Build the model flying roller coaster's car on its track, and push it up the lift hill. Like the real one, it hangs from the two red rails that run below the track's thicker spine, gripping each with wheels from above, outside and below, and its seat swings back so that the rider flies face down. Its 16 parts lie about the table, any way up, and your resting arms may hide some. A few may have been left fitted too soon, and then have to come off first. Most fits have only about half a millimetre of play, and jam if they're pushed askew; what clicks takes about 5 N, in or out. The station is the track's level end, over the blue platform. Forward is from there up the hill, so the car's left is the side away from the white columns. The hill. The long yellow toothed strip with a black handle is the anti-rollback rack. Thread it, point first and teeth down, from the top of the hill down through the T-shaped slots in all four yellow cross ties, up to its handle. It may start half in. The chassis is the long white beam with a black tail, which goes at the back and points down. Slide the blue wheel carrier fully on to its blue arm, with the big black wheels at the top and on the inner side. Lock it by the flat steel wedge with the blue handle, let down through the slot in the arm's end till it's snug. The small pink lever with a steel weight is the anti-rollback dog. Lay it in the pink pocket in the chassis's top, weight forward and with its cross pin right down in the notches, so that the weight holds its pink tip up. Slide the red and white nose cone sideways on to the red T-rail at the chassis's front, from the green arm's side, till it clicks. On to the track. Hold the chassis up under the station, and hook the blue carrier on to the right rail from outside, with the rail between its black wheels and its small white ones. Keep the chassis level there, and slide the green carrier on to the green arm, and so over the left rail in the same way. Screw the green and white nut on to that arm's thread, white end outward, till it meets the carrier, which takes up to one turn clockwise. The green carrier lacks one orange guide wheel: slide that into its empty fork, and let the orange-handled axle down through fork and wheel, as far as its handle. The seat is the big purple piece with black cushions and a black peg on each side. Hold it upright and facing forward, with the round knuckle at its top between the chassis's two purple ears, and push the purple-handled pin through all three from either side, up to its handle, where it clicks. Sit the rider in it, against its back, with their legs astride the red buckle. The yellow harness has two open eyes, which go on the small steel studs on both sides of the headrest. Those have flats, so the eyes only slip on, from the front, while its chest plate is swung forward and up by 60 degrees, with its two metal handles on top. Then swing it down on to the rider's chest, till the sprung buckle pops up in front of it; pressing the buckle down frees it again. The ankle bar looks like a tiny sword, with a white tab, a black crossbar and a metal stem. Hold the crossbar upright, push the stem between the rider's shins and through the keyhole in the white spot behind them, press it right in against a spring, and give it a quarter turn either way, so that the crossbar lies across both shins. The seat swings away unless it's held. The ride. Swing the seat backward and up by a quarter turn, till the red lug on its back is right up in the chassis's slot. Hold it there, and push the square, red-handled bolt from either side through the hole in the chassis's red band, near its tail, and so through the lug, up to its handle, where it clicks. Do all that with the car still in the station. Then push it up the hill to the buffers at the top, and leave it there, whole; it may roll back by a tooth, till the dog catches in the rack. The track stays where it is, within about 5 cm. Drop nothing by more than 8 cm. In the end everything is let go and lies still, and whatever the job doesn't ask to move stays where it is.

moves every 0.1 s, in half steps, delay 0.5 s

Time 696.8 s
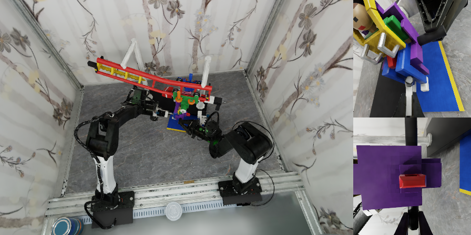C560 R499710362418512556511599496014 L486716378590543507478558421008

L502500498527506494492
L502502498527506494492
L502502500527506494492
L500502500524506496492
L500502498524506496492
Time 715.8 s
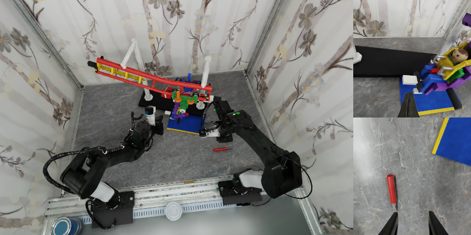C560 R547715342494598517490483598038 L476705368543528586590477463000

R526508428465502487500
R527508426465502487500
R526508428465502487500
R526508428465502487500
R527508426465502487500
R526508428465502487500
R526508428465502487500
R526508428465502487500
R526508428465502487500
R527496420465502487500
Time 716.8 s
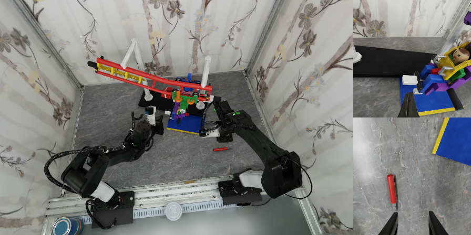C560 R547715342494598517490483598038 L476705368543528586590476463000

R527486416467502487500
R526484412469502487500
R524486410471502487500
R526490412473504490500
R527494416475504490500
R527498418475504488500
R525502416473502488500
R528506414473502488500
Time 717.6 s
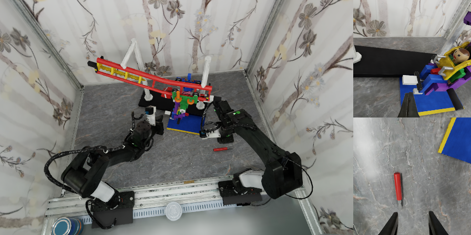C560 R547713338495599513489487599038 L476705368543528586590476463000

R531508418471504487500
R531512422471504487500
R531514426471504485500
R530516430471502485500
R530514432471502487500
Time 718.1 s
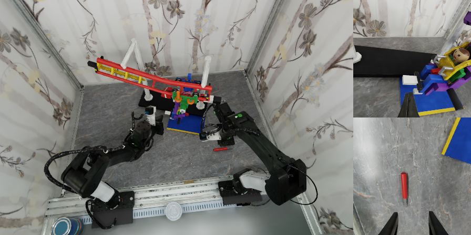C560 R547710335494599514489486598038 L476705368543528586590476463000

R532514433473504488500
R532514433473502488500
R532514433473502488500
R532516435473502488500
R530516434471502485500
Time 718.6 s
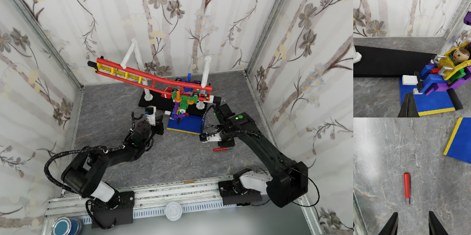C560 R546709334494599514489486598038 L476705368543528586590476463000

R530516434471502485500
R532514435471504487500
R532514435473502488500
R530514434473502488500
R530514434473502488500
R530514434473502488500
R530514434473502486500
R530514434473502488500
R532514435473502488500
R532514435473502488500
R532514435471502487500
R530514434471502487500
R530514434473502488500
R530514434473502488500
R530514434473502488500
R530514434473502488500
R536544431474504476500
R541572427475506466500
R545590428475506460491
R546582438479508460491
R547568450483510462495
R542544456485508471500
R542536456484508473500
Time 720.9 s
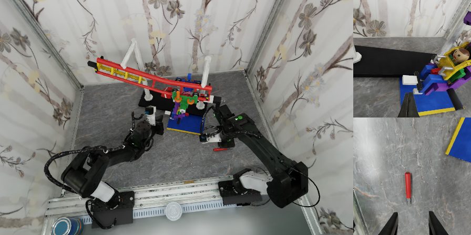C560 R547714331498599512488488599038 L476705368543528586590476463000

R542532454484506473500
R543536448480506472500
R545534446480506472500
R545530448480506474500
R543526446480504474500
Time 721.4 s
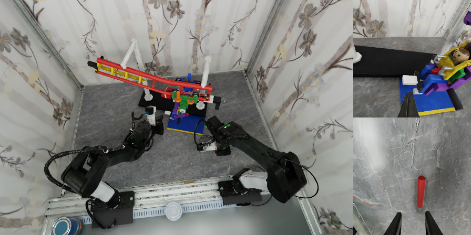C560 R548725329510599512489489599030 L476705368543528586590476463000

R545526446480504474500
R545526446480504472500
R547520446480504474500
R545514448480504476500
R545508448480502478500
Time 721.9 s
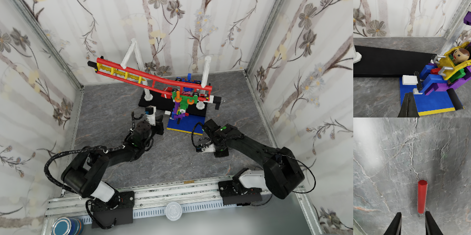C560 R548729329515598512490489599030 L476705368543528586590476463000

R545506448478502480500
R545506446478502480500
R545506444476502480500
R545506444476502480500
R545506444476502480500
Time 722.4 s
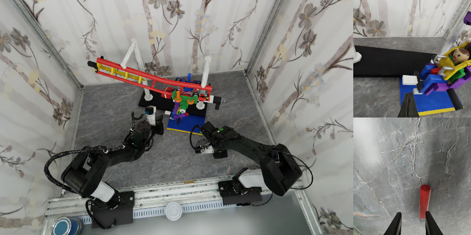C560 R548732329518597513491488599030 L476705368543528586590476463000

R545506446478502480500
R545506444478502480500
R545506446478502480500
R543504448478502480500
R543502450478502480500
R543502450478502480500
R543502450478502480500
R540502451479502482500
R540502451479502482500
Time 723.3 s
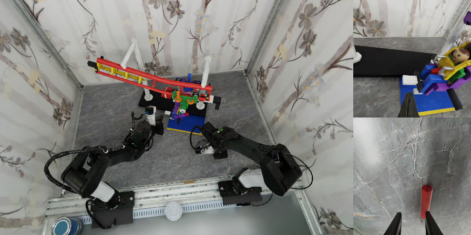C560 R549733328519597512491489599030 L476705368543528586590476463000

R538502453481500482500
R536500457481500484500
R536500457481500484500
R534500459481500484500
R534500459483500484500
R534500459483500484500
R532500461483500484500
R532500461483500486500
